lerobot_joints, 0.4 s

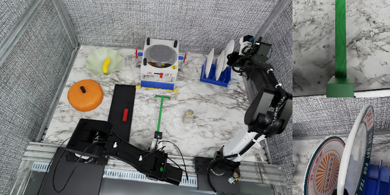R joints -14 105 82 -14 -26 1, 520 -365 216, 81 24 -53, 10 -96 -27, 5. L joints -100 107 66 -53 -36 -98, 41 -13 58, 59 -5 -81, -8 -100 1, 20. Camera -161 22 871, 51 3 -86, 9 -100 1
{"right_j1.pos": -14.0, "right_j2.pos": 104.7, "right_j3.pos": 82.1, "right_j4.pos": -14.0, "right_j5.pos": -25.7, "right_j6.pos": 1.2, "right_grip.pos": 5, "left_j1.pos": -100.2, "left_j2.pos": 106.7, "left_j3.pos": 65.5, "left_j4.pos": -52.9, "left_j5.pos": -35.7, "left_j6.pos": -97.9, "left_grip.pos": 21}

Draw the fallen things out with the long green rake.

{"right_j1.pos": -14.5, "right_j2.pos": 105.1, "right_j3.pos": 87.9, "right_j4.pos": -22.4, "right_j5.pos": -25.4, "right_j6.pos": 0.0, "right_grip.pos": 0, "left_j1.pos": -100.2, "left_j2.pos": 106.8, "left_j3.pos": 65.7, "left_j4.pos": -52.9, "left_j5.pos": -35.7, "left_j6.pos": -97.9, "left_grip.pos": 0}
